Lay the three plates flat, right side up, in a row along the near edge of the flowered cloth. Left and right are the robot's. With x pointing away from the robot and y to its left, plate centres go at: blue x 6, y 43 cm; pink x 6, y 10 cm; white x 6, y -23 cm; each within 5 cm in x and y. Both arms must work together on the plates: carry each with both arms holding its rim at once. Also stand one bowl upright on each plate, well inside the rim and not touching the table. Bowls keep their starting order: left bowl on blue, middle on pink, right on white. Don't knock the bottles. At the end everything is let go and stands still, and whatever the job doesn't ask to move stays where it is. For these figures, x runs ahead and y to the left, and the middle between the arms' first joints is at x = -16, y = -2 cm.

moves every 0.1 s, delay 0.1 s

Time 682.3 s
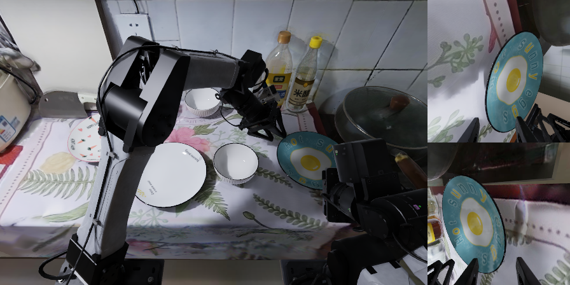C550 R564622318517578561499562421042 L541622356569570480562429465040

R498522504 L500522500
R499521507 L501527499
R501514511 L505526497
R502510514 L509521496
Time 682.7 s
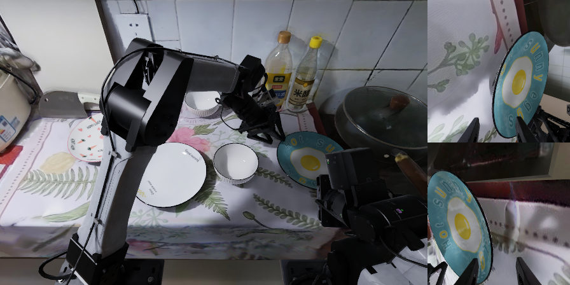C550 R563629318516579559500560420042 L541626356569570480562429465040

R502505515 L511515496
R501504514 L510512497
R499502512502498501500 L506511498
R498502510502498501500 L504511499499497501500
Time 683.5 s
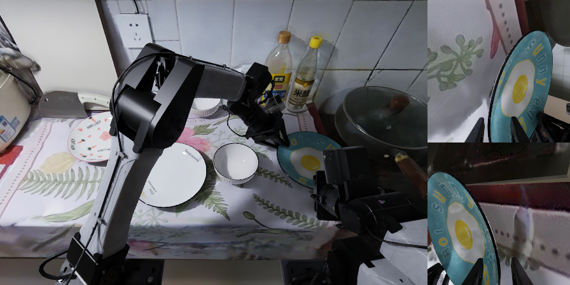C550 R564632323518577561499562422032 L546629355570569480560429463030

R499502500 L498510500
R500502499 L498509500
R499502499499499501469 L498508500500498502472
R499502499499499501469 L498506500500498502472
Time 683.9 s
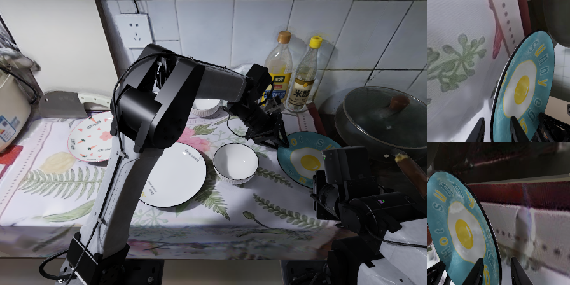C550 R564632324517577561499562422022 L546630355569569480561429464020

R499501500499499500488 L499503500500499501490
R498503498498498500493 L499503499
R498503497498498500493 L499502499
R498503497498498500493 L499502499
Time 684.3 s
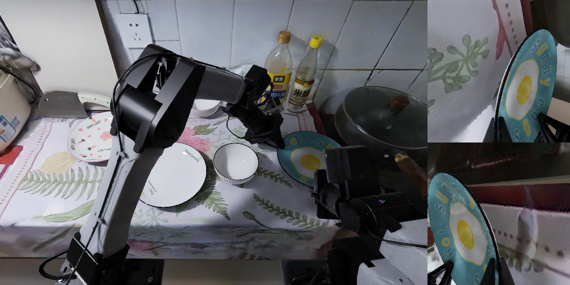C550 R564631324518576562498563423007 L546631355570569480560429464004

R498495497 L499494499
R499486497 L499486499
R499467497 L499466498
R499449498 L499447499
R499455500 L501449502503500500497
R500465504504500499494 L504455507509501497497
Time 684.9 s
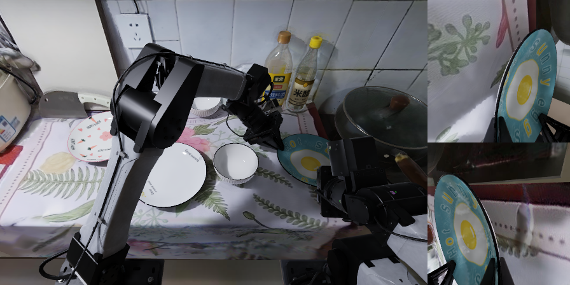C550 R564625322516580558498559419006 L545628352567569474564428473004

R500479506505500499494 L505465510512502496497
R500484506505500499494 L505471510512502496497
R501484507505500499494 L506471511512502496497
R502483507505500498495 L507470511512502495497
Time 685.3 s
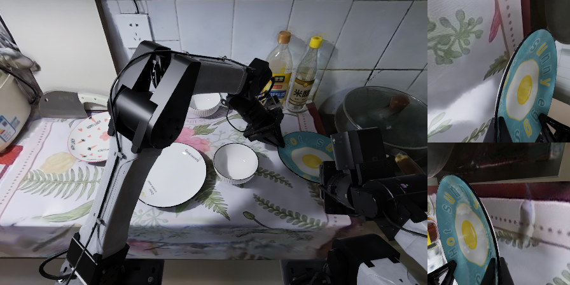C550 R563622321516581557498558419006 L544625351566570474565428474004

R502484507505500498495 L507472511512502495497
R502488506505500498495 L506476510511502495497
R501494504 L505485508509502496497
L505493505506502497497
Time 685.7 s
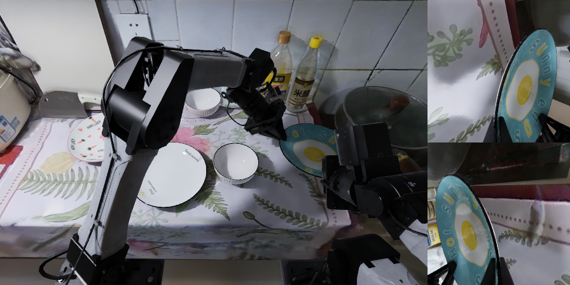C550 R564618323517577561498562422006 L544619353567571478564429470004

R500503499 L505498503504502497497
R500503499 L504498502503502497497
R500503498 L504499502503502497497
R499504498 L504499502503502498497
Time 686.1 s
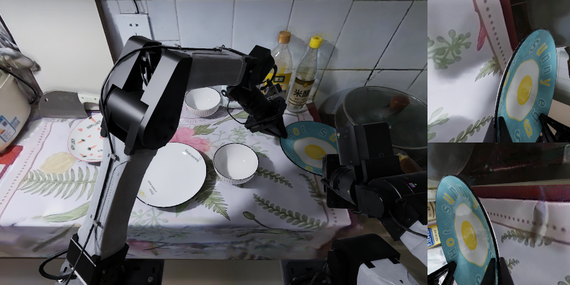C550 R564617324517577562498563422006 L545618354568571479564430469004

R499504498 L503499501502502498497
R499504498 L503499501502502498497
R498504498 L502500501
R498504498
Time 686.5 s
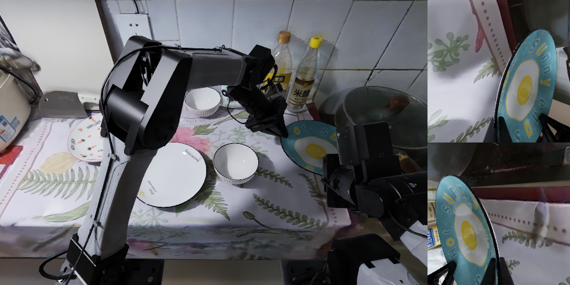C550 R564617324518576562498564423006 L545618354568570480563429468004

R498504498498499501495
R492498504498497501495 L492494504501500499497
R486492510498496501495 L482488508501498499497
R476486516498494501494 L470484512501496499497
R469481518499492501494 L460480512500494500497
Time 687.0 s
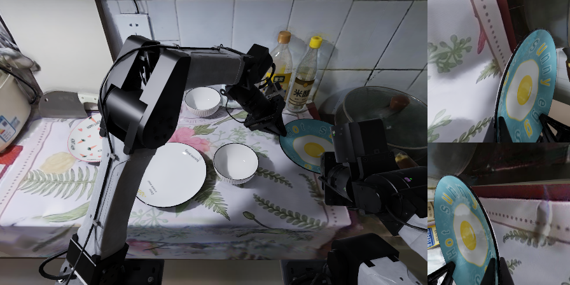C550 R563616326518577562500563422006 L543617356569570481563429468004

R465481518499492502494 L455479512500493500497
R463487513499492502494 L453486507500493500497
R461493509498492502494 L452493503499493500497
R460497506498492502494 L452497500499493500497
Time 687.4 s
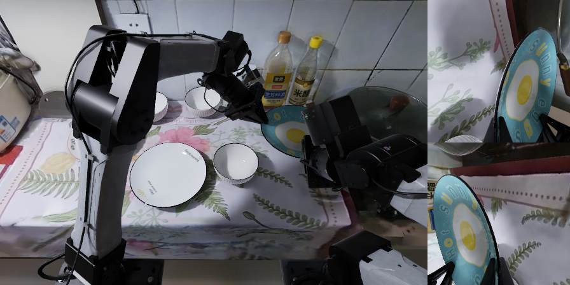C550 R552611332513576564506563423006 L530611360570570488565430472004

R472498503498494501494 L465498499499496500497
R472498503498494501494 L466498499499495499497
R470498503498493501494 L463499497499495499497
R463498503498491501494 L454501496498493499497
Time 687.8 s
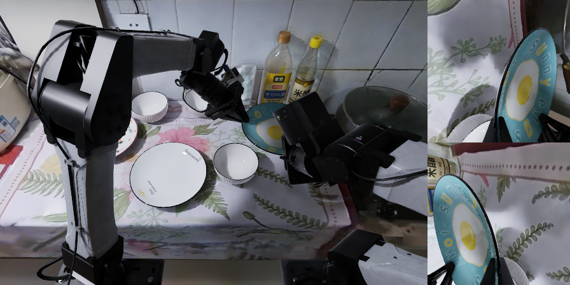C550 R542611334508576564511563423006 L518611361570571492568430476004

R471498503498493500494 L463499497499494499497
R471497503499492500494 L464499496500494499497
R470499501498492499494 L463499494499493499497
R465499502498490499494 L456499493499492498497
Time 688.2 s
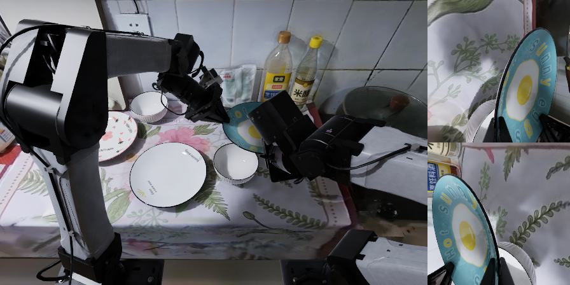C550 R531611336503577564517563424007 L505611361570571498570431481004

R472499501498492499494 L465498494499494498497
R472499501498492500494 L465499493498493498497
R471499500498491500494 L463500491498493498497
R464499500497490500494 L455501489497491498497
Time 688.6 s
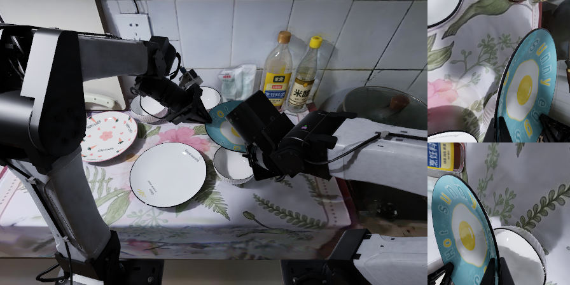C550 R522611337498576565523563426007 L494610360570571504571431486004

R470499500498491500494 L464500490498493498497
R471499499498491499494 L464500489498493498497
R470500498497490499494 L463501488497492498497
R463499499497489499494 L456501486497490498497
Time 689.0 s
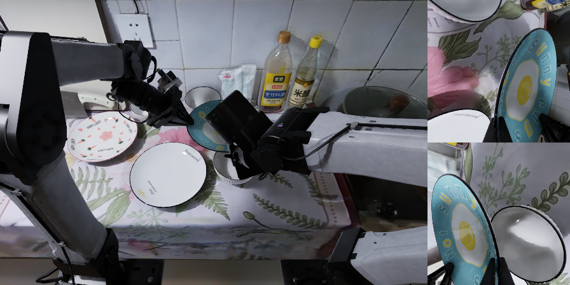C550 R512611338492576565528564428007 L482610359570571511572431491004

R470499499497490499494 L465501487497492498497
R470500498497490499494 L465501486497492498497
R470500497497489499494 L463502485496491498497
R463501496497488499494 L457502482496490497497
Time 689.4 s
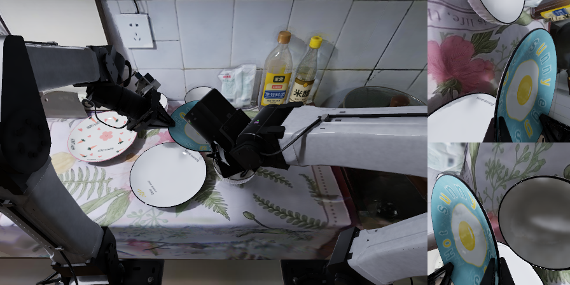C550 R502610339487576564535564431007 L471610357568571517572431497004

R470500496497489499494 L466502483496492497497
R471500496497489499494 L467502482496492497497
R470500495497489498494 L465502482496490496497
R464500495498487498494 L459502479496489496497
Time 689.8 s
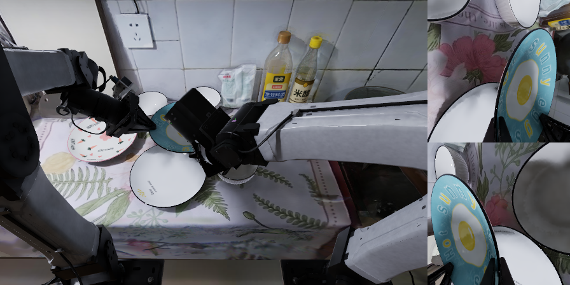C550 R491611339481576562540564434007 L459610354566571523573432504004

R471500494498489498494 L467502481497491496497
R472499494498489498494 L469502481497491496497
R471500493498488497494 L467502479496490496497
R464499494498486497494 L461502477496489495497
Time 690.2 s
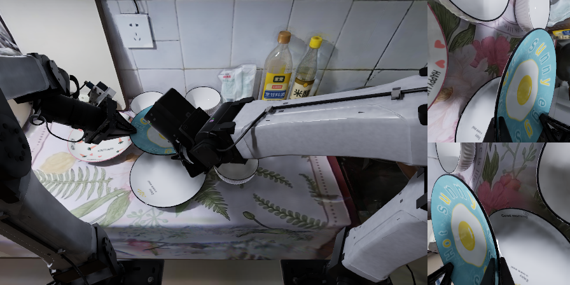C550 R482611339475576561545564438007 L449610351564572529573432509004

R472500494498488497494 L470502480497491495497
R473500493498489497494 L471502479497491495497
R472499492498488497494 L469502479497491495497
R465499492499487497494 L464502476497489495497
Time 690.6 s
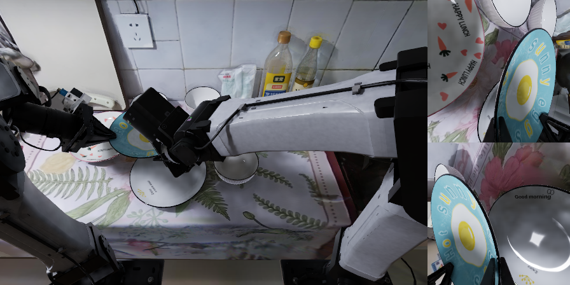C550 R470611338468576557552564443007 L436610346560572536571432517004

R473499493499489497494 L472502480497491495497
R473499493499490497494 L473502481497492495497
R471499493499489496494 L470501481498492495497
R464499492499488496494 L464501479498490494497
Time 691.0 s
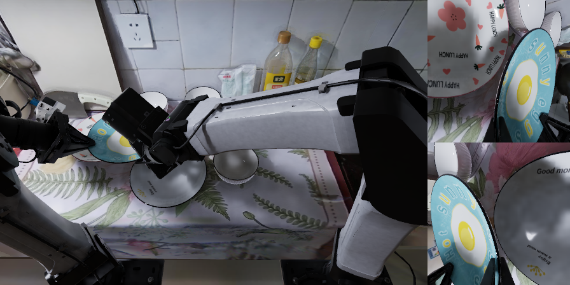C550 R460611336462576553557564449007 L424609341556572542569432525004

R472501492499489496494 L473502481498492494497
R474500491499490496494 L475503481498493494497
R472499491500490496494 L473502480498492494497
R465498490500488496494 L466501477499491493497
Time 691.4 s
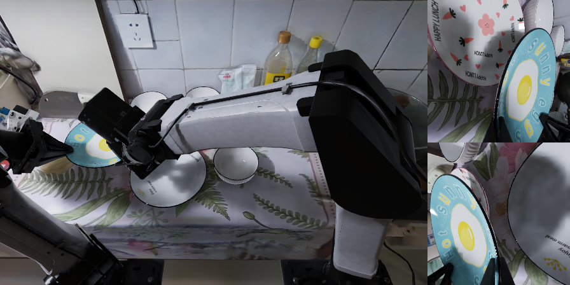C550 R449611335457576549562564454007 L413609336551572547567432531004

R473500490500490496494 L474502480499492494497
R474500489500490496494 L476502480499493493497
R474499490500490496494 L475502479499492493497
R466498489501488496494 L468501477500491493497
